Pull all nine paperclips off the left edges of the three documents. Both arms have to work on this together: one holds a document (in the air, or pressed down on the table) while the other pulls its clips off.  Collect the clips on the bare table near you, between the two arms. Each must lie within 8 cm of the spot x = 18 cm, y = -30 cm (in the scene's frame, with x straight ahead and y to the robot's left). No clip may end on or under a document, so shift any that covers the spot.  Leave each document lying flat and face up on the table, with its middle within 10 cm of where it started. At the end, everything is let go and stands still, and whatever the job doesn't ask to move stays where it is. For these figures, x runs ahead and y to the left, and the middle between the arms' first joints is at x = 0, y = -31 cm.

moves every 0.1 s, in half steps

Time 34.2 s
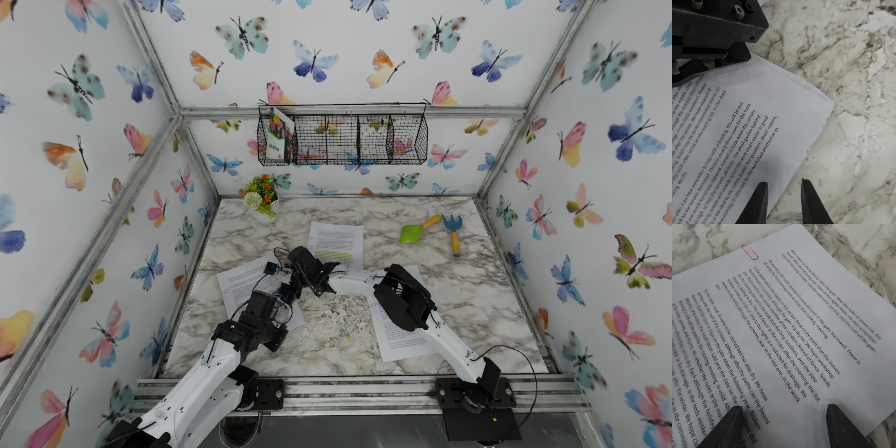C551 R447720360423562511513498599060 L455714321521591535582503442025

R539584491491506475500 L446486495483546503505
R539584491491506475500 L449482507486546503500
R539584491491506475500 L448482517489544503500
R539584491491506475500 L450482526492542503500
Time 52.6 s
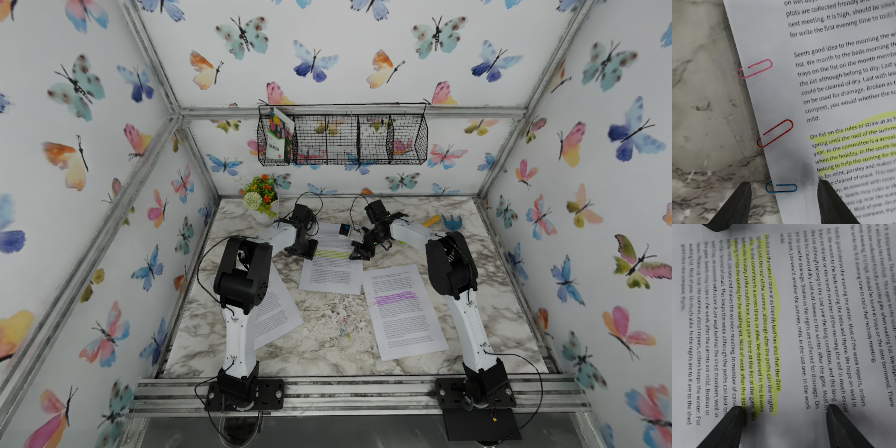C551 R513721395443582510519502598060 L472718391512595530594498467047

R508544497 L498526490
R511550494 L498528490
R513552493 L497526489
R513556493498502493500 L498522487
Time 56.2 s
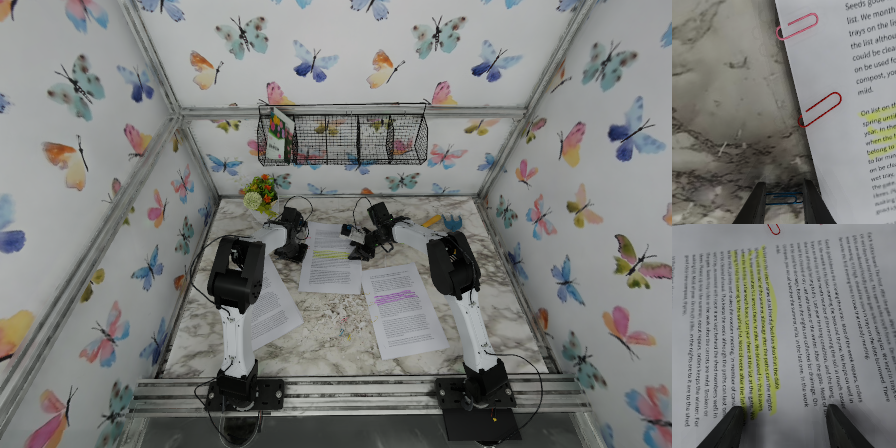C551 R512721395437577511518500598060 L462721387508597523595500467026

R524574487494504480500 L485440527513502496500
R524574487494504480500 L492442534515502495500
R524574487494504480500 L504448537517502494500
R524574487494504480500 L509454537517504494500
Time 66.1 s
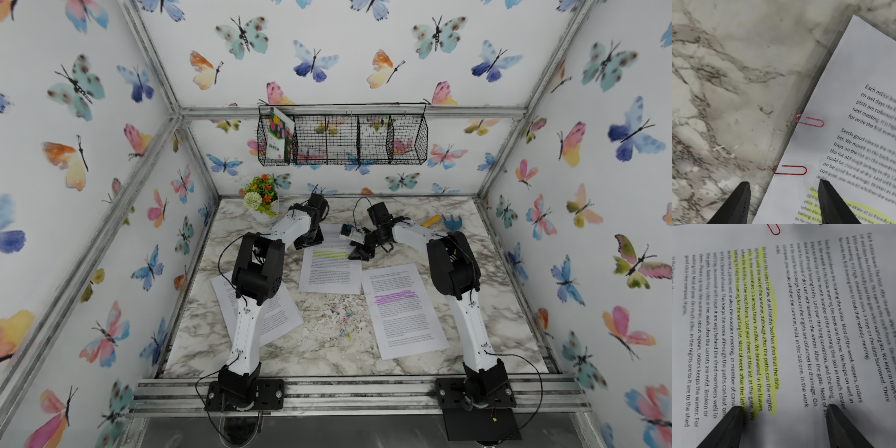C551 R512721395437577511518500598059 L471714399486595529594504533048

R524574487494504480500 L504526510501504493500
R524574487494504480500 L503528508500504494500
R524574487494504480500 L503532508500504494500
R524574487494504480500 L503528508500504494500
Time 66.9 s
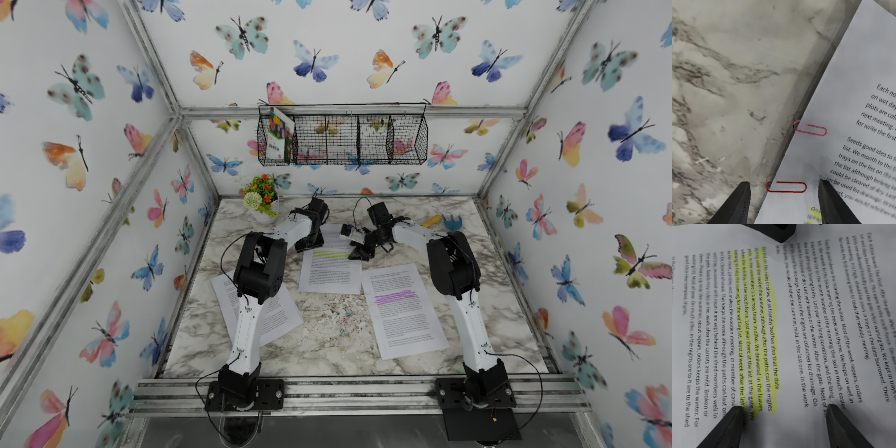C551 R512721395437577511518500598059 L472719399487595530595503532048

R524574487494504480500 L502520507500502494500
R524574487494504480500 L502514507
R524574487494504480500 L502512507
R524574487494504480500 L500510506
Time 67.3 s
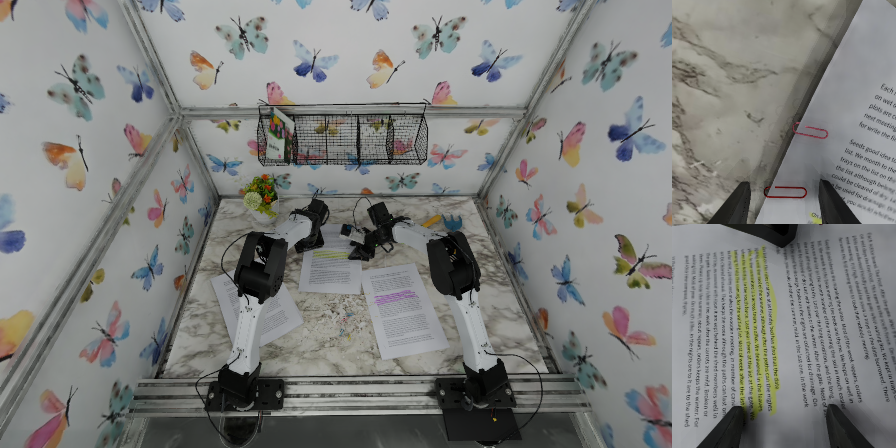C551 R512721395437577511518500598059 L472720400487595530595503532048

R524574487494504480500 L501512504
R524574487494504480500 L500510503
R524574487494504480500 L501508501
R524574487494504480500 L501506501
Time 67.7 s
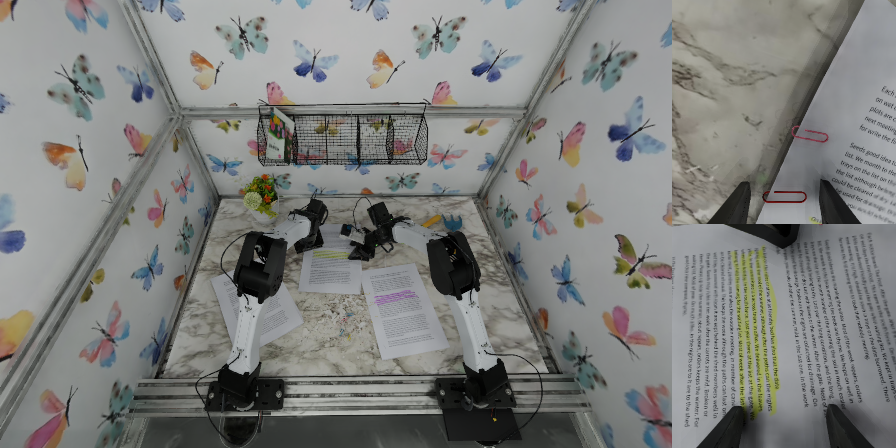C551 R512721395437577511518500598059 L472721400489595530595501532048

R524574487494504480500 L501506501
R524574487494504480500 L501506501
R524574487494504480500 L501506501
R524574487494504480500 L501504501
R524574487494504480500 L500504500
R524574487494504480500 L500504500
R524574487494504480500 L500504500
R524574487494504480500 L500504500
R524574487494504480500 L500504500
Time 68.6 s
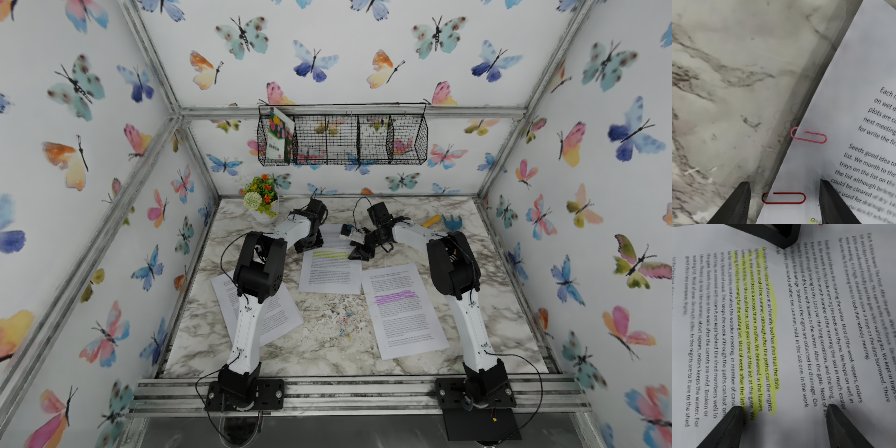C551 R512721395437577511518500598059 L472721400489595530595501531048

R524574487494504480500 L500500500500500500484
R524574487494504480500 L500496500500500500484
R524574487494504480500 L497496497500500503480
R524574487494504480500 L494498494497500503488
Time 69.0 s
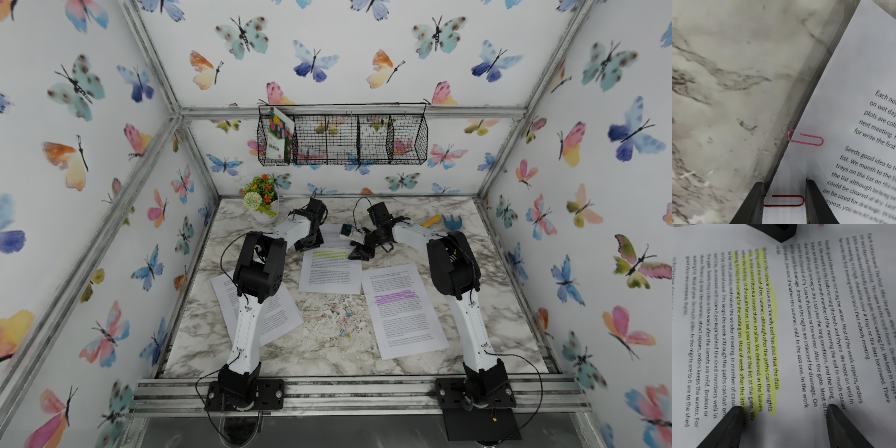C551 R512721395437577511518500598059 L472721401490595531595500531028

R524574487494504480500 L497498494497500503493
R524574487494504480500 L500498494497500503495
R524574487494504480500 L500498494497500503495
R524574487494504480500 L500496494499502501495
R524574487494504480500 L500498494499500501505
R524574487494504480500 L500498494
R524574487494504480500 L497492494
R524574487494504480500 L494486494
R524574487494504480500 L480482495
R524574487494504480500 L469478492
R524574487494504480500 L456474491
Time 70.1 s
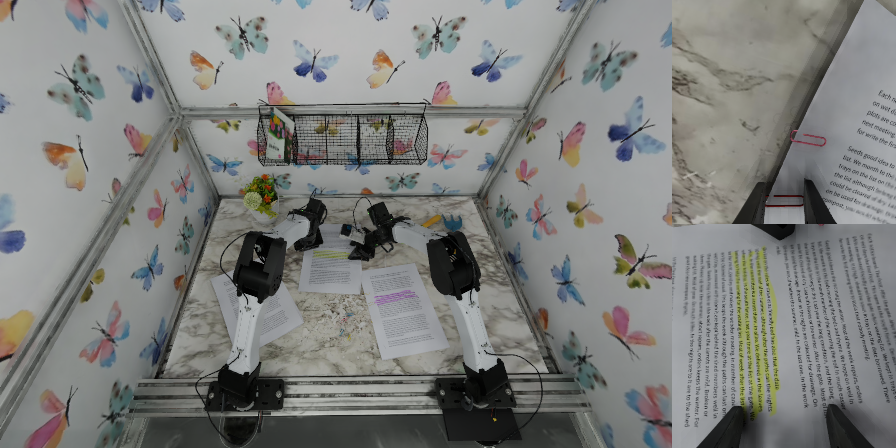C551 R512721395437577511518500598059 L472721401491595530595499530027

R524574487494504480500 L446470490
R524574487494504480500 L440468490
R524574487494504480500 L447468491
R524574487494504480500 L453454491
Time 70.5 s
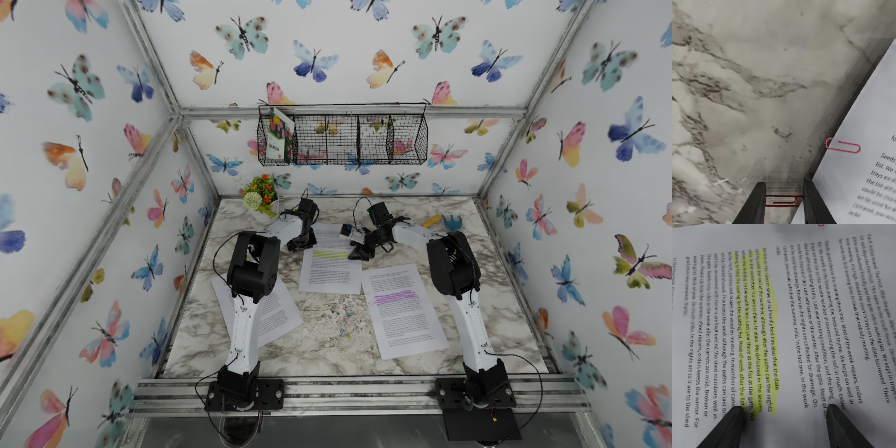C551 R512721395437576511518500598059 L466721400491595529595499531027

R524574487494504480500 L456438491
R524574487493504479500 L460440492
R524574487493504479500 L473440499507500501500
R525574485493504479500 L490440504510500501500
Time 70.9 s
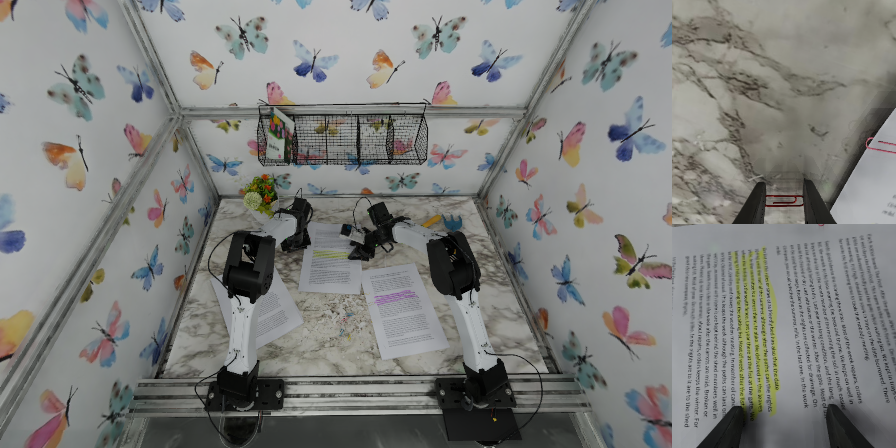C551 R512721395437576511518500598059 L461720398489596525595502531027

R524574487494504480500 L496444504511502500500
R524574487494504480500 L497446506511500500500
R524574487494504480500 L497446509511500500500
R525574485493504479500 L499448510511500500500
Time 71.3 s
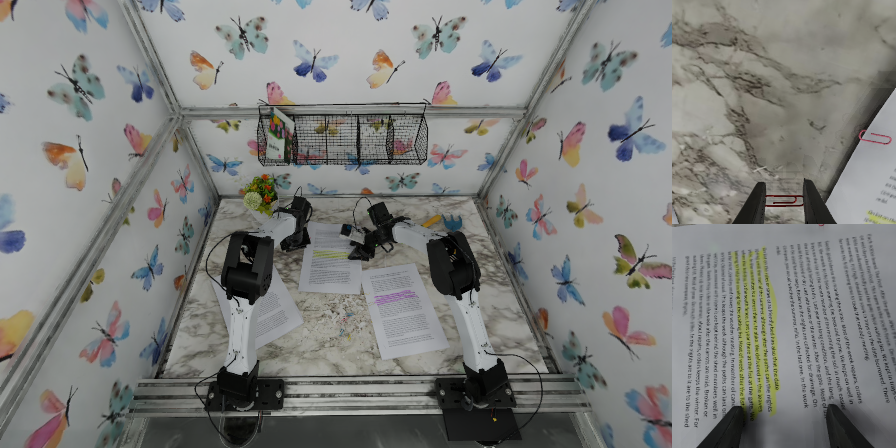C551 R512721395437576511518500598059 L461717398490596527595502530027

R524574487493504479500 L497464509508500500500
R524574487493504479500 L497482506
R524574487494504480500 L497496503
R524574487494504480500
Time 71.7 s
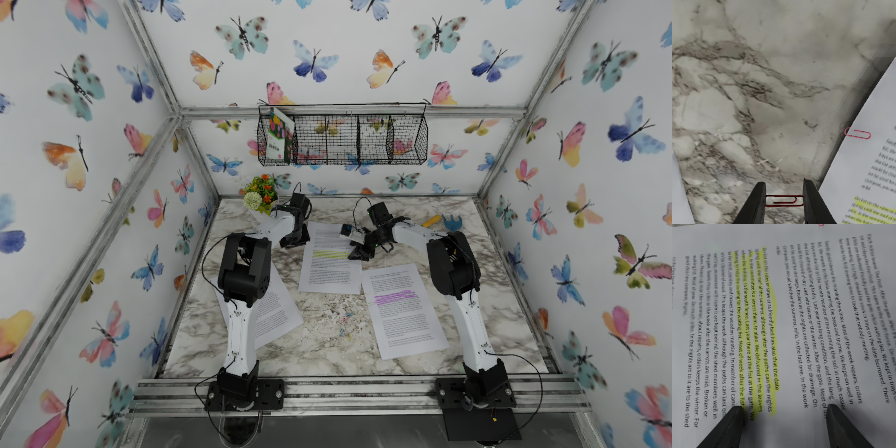C551 R512721395437576511518500598059 L461713398490595529595501530027

R525574485493504479500
R524574487493504479500 L512502484
R524574487493504479500 L528502466
R524574487494504480500 L543502444
R524574487494504480500 L557498435
R524574487493504479500 L561496437506496497500
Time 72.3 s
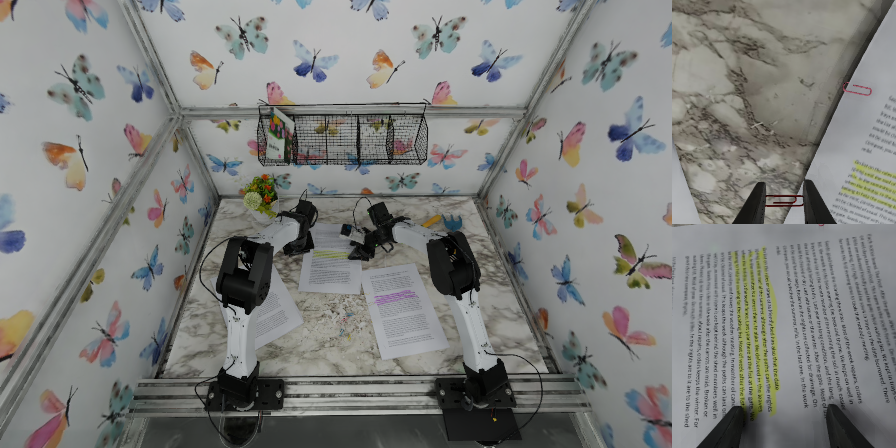C551 R512721395437576511518500598059 L466714389489595528596503528027

R524574487493504479500 L558496439506494497500
R524574487493504479500 L553500440506492497500
R524574487494504480500 L550502440504492499500
R524574487494504480500 L550502437503492497500
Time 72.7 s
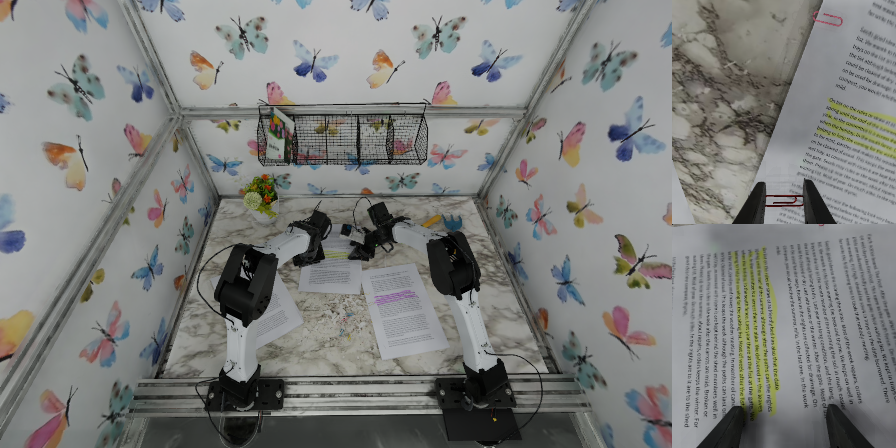C551 R512721395437576511518500598059 L475713379489595529596503528027

R525574485493504479500 L550502437503492497500
R524574487493504479500 L551502435503492497500
R525574485493504479500 L550504434503492497500
R524574487494504480500 L548504433501492499500
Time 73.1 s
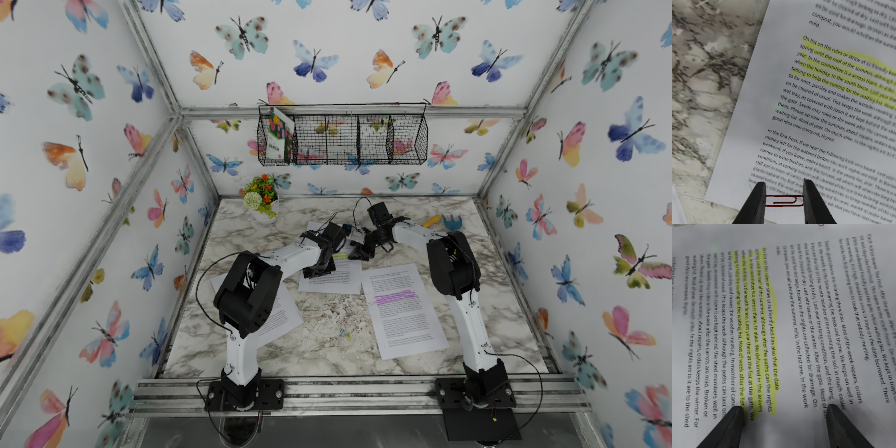C551 R512721395437576511518500598059 L483712368490595530596502528027

R524574487494504480500 L547506431501490499500
R524574487493504479500 L545506430501490499500
R525574485493504479500 L542506427500490500500
R525574485493504479500 L541506426499490501500
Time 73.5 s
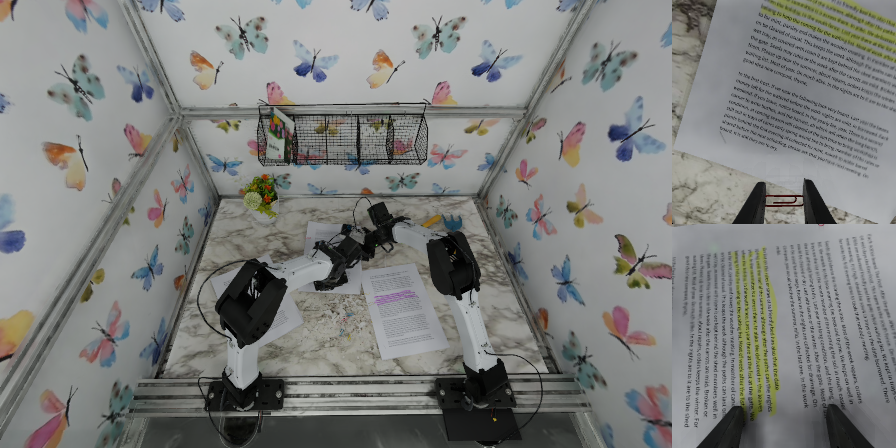C551 R512721395437576511518500598059 L493712358491595531596500528027

R525574485493504479500 L540506427499490501500
R524574487494504480500 L537508424497490503500
R525574485493504479500 L533508423499490504500
R525574485493504479500 L533508423499490504500
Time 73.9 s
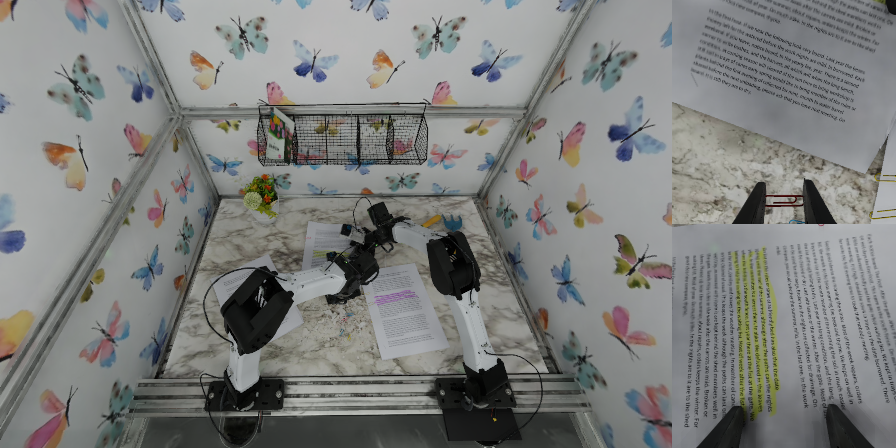C551 R512721395437576511518500598059 L502712347491594532596499528027

R524574487493504479500 L533508423499490504500
R524574487493504479500 L531508427499490504500
R524574487493504479500 L530506434499490504500
R525574485494504480500 L522506452499490504500
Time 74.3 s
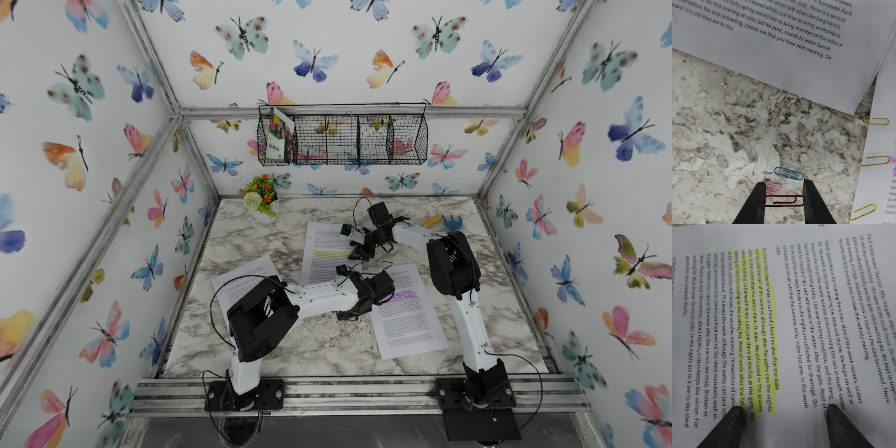C551 R512721395437576511518500598059 L509712336492594532596499528027

R525574485494504480500 L515516464500490503500
R525574485493504479500 L508530472499490504500
R525574485493504479500 L505538474499492507500
R525574485493504479500 L500538480497494509500
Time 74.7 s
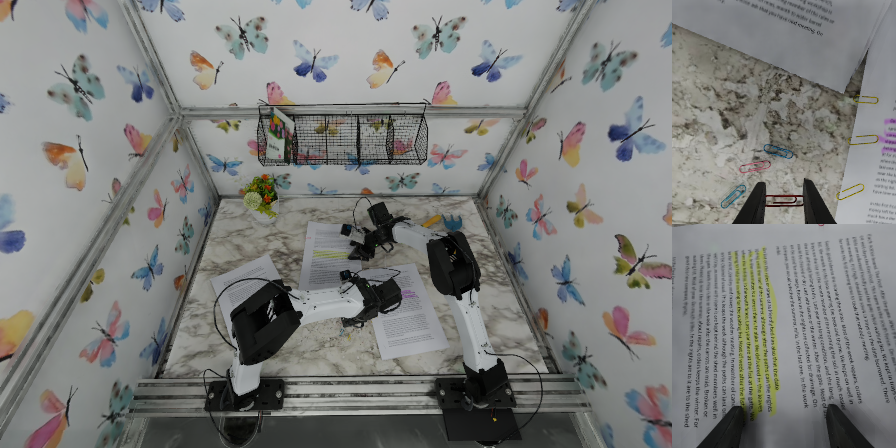C551 R512721395437576511518500598059 L512712332492594532595498530027

R524574487494504480500 L497542486497494509500
R525574485493504479500 L494540492499494507500
R525574485493504479500 L493542493499496507500
R525574485493504479500 L490546493497498509500
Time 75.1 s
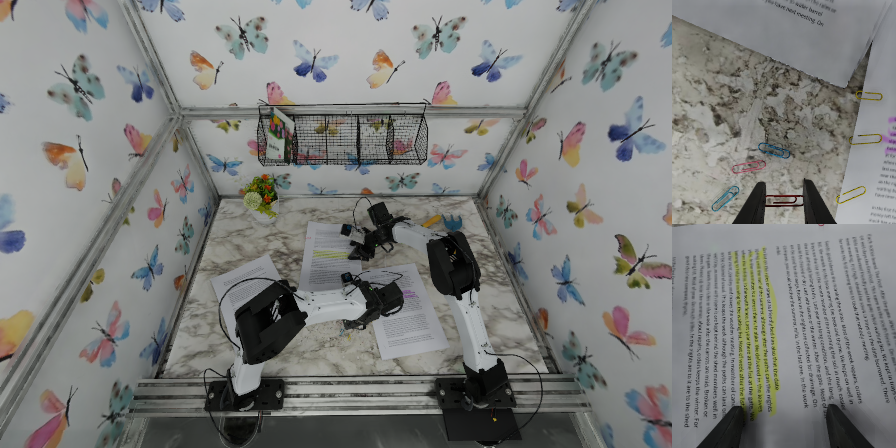C551 R512721395437576511518500598059 L513714332492594532595497531027

R525574485493504479500 L489546492497498509500
R524574487493504479500 L487542490497498509500
R525574485493504479500 L487536490497498509500
R525574485493504479500 L489528492497498509514
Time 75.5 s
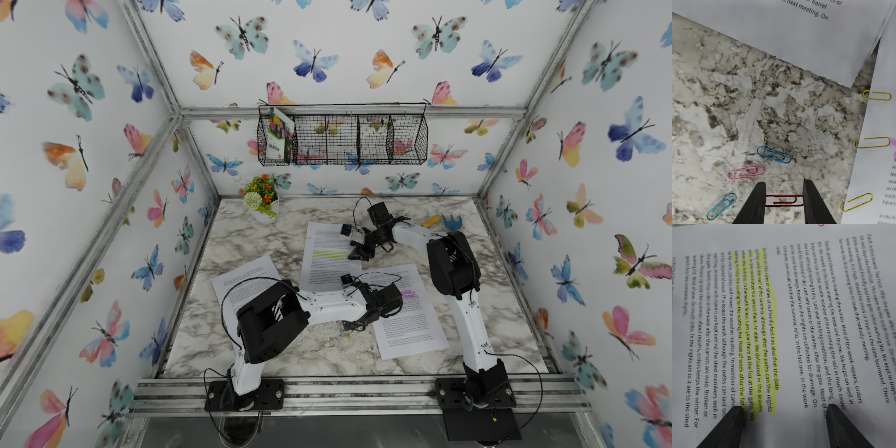C551 R512721395437576511518500598059 L513716332492594532595497531028

R525574485493504479500 L489524492497498509513
R525574485493504479500 L487524490497498509509
R525574485493504479500 L487524490497498509500
R525574485493504479500 L487524490497498509500
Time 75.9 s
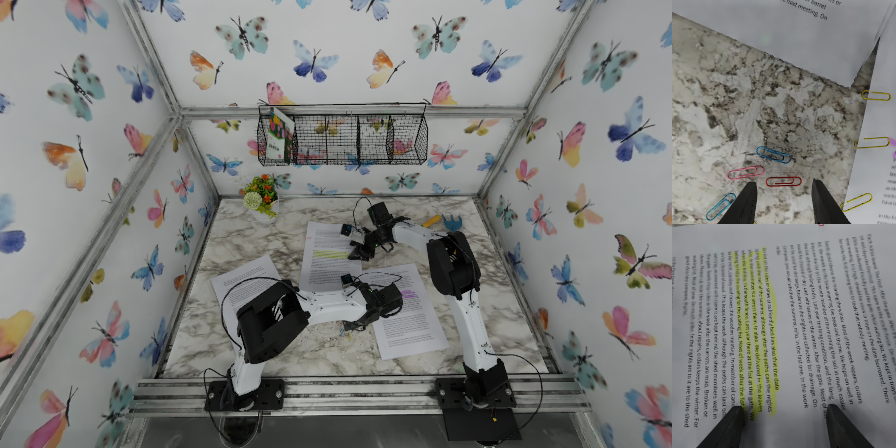C551 R512721395437576511518500598059 L513716332492594532595497531039

R525574485493504479500 L487526490497498509500
R525574485493504479500 L487526490497498509500
R525574485493504479500 L489524492497498509500
R524574487493504479500 L491516495497498506500
R525574485493504479500 L496506496
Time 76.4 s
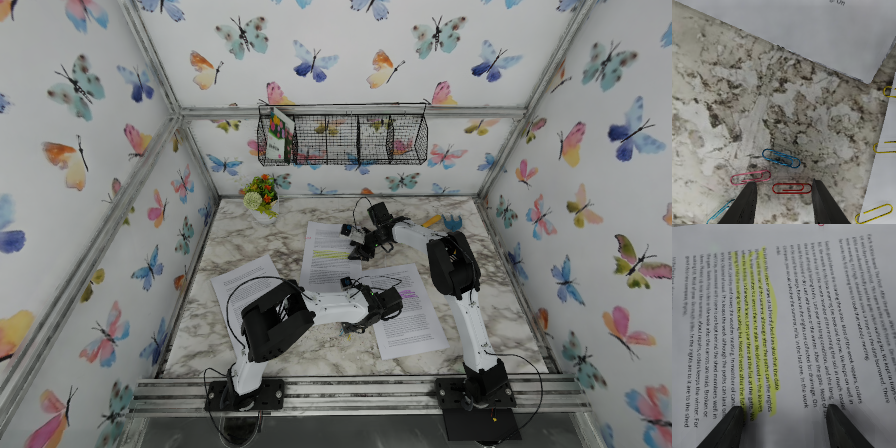C551 R512721395437576511518500598059 L511719331489594531595501532039

R525574485493504479500 L497500497
R524574487493504479500 L499500499
R524574487493504479500
R525574485493504479500 L493476504499502501500
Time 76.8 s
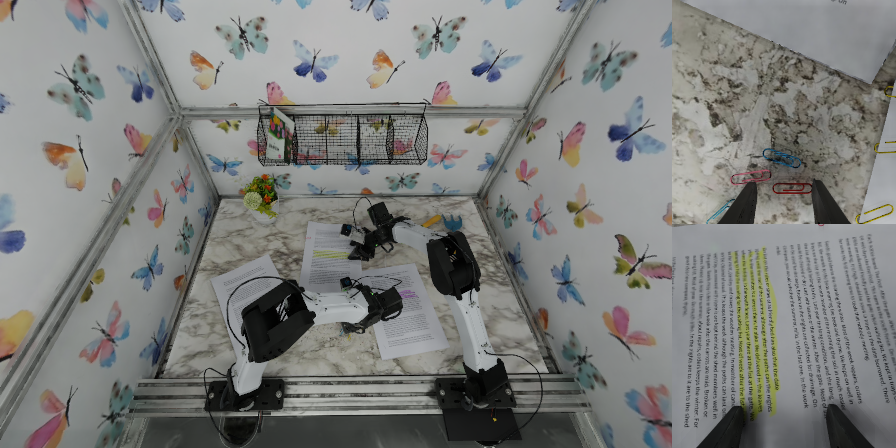C551 R512721395437576511518500598059 L511719331489594531595501532039

R525574485493504479500 L490452510499504501500
R525574485493504479500 L475448532500506500500
R525574485493504479500 L468444553501508496500
R525574485493504479500 L459452571503508494500
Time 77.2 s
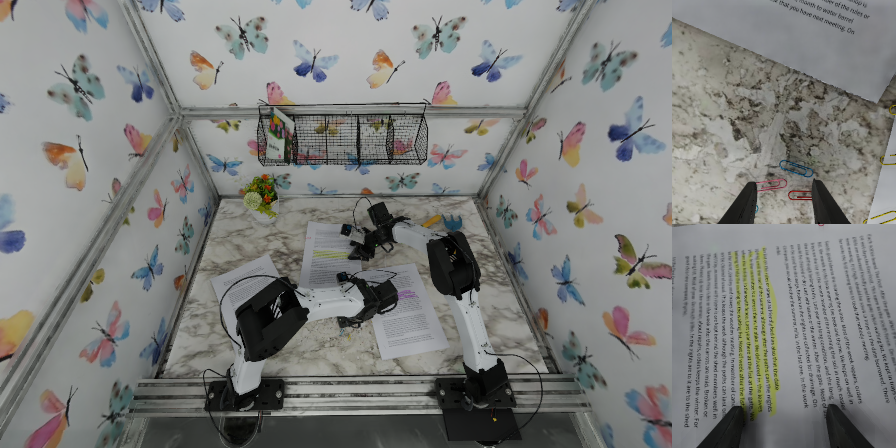C551 R512721395437576511518500598059 L507715335487594530595503532039

R525574485493504479500 L452466573501510496500
R524574487494504480500 L450480569501514496500
R525574485493504479500 L455484567501516496500
R525574485493504479500 L462480571503516491505
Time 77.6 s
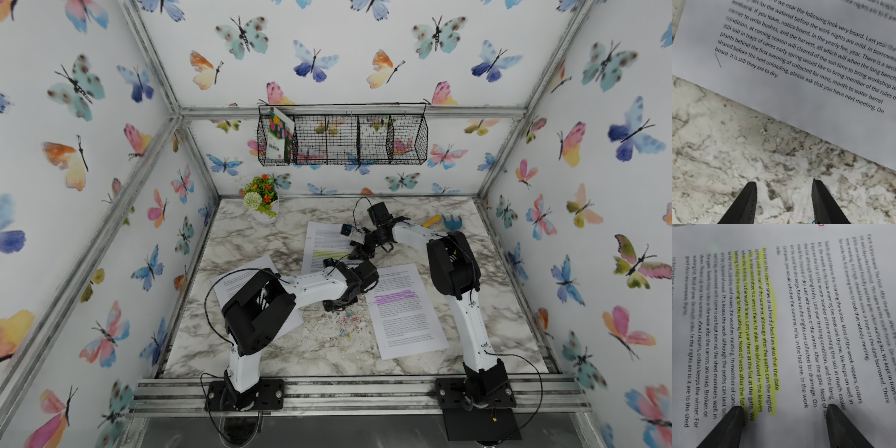C551 R512721395437576511518500598059 L496715346484594530595506531040

R524574487493504479500 L470476574503516489505
R525574485493504479500 L473476577503516489500
R525574485493504479500 L475478578503518489500
R525574485493504479500 L480476584504518490500
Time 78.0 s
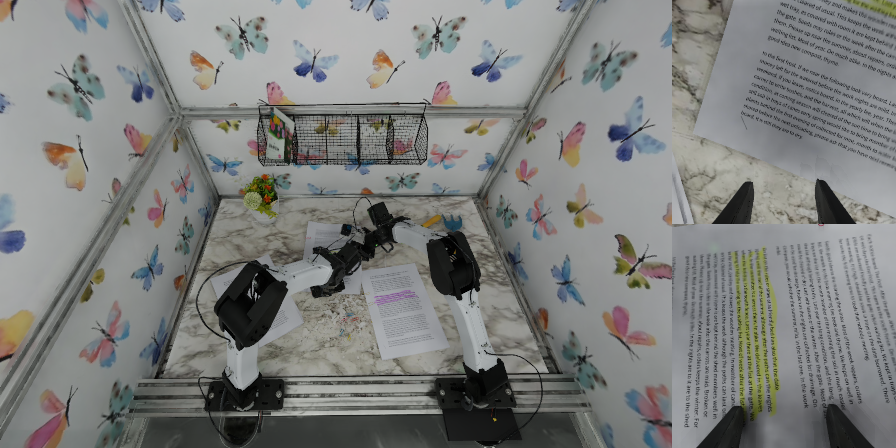C551 R512721395437576511518500598059 L487714356485595528596507528043

R525574485493504479500 L486476589505518489500
R525574485493504479500 L493478596505518489500
R525574485493504479500 L492486595504516490500
R525574485493504479500 L492490595503516491500
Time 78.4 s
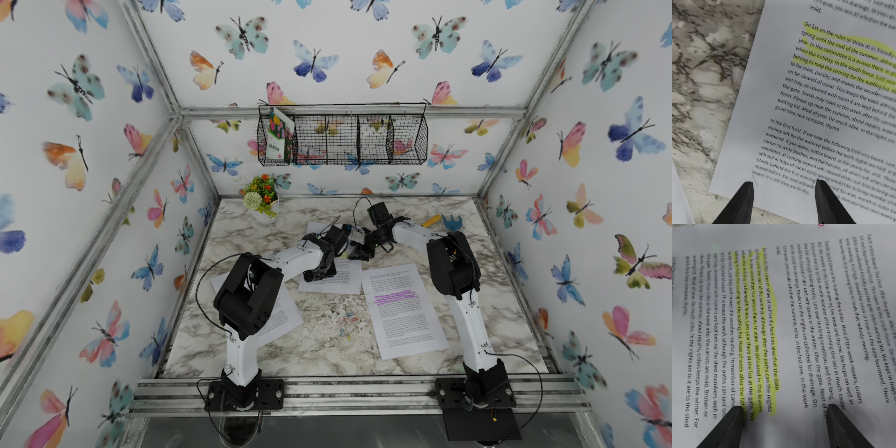C551 R512721395437576511518500598059 L482713369487595529597505525043

R525574485493504479500 L493488593503516491500
R525574485493504479500 L496486596503516491505
R524574487493504479500 L495486595503516491505
R525574485493504479500 L493486593503516491500
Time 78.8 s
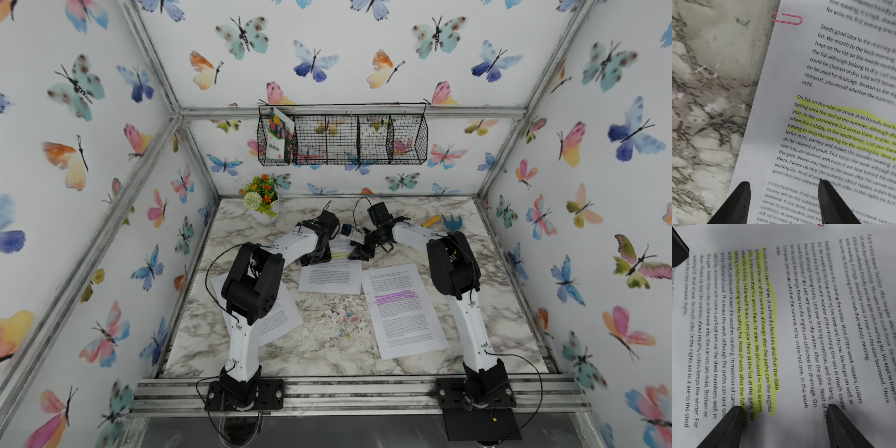C551 R512721395437576511518500598059 L479713383489595530598504522048

R525574485493504479500 L490488591501516493500
R525574485493504479500 L490488591501514493500
R525574485493504479500 L489488592501514493500
R525574485493504479500 L489490589500514494500
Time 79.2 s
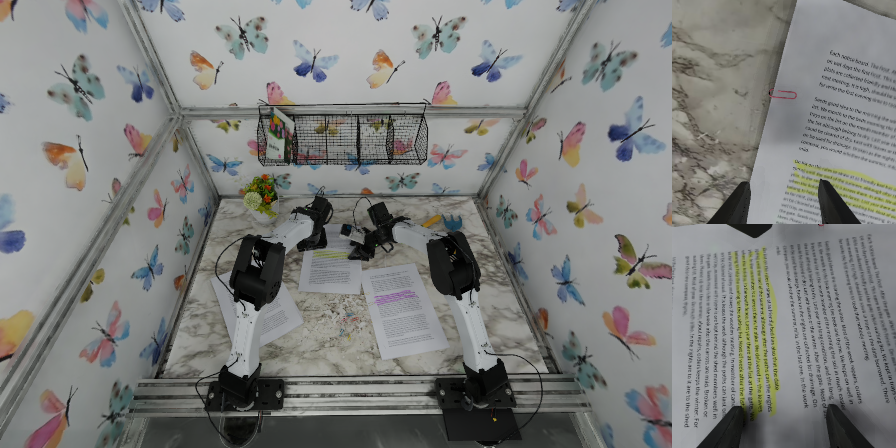C551 R512721395437576511518500598059 L476713397491595531598504518048

R525574485493504479500 L488490588500514494500
R525574485493504479500 L487496579500514494500
R525574485493504479500 L490500568500514494500
R525574485493504479500 L495502545500512494500
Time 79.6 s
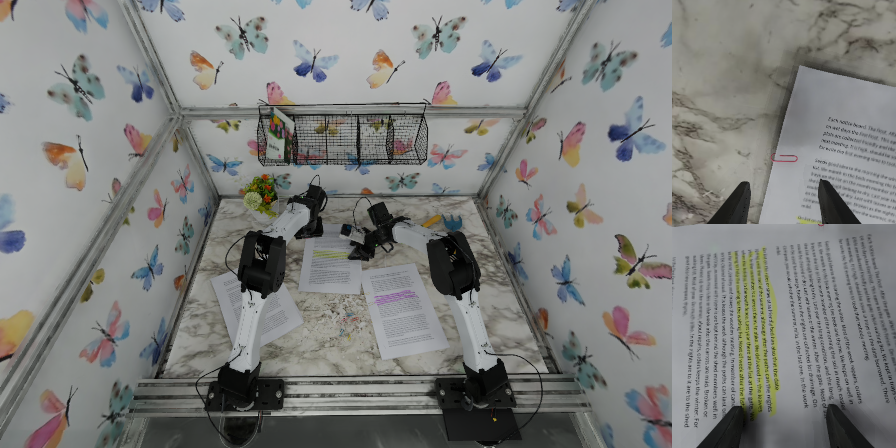C551 R512721395437576511518500598059 L473713409492595531599504515048

R525574485493504479500 L501512528500510494500
R525574485493504479500 L505520515500508494500
R525574485493504479500 L507516515501506493500
R525574485493504479500 L506518517504506493500
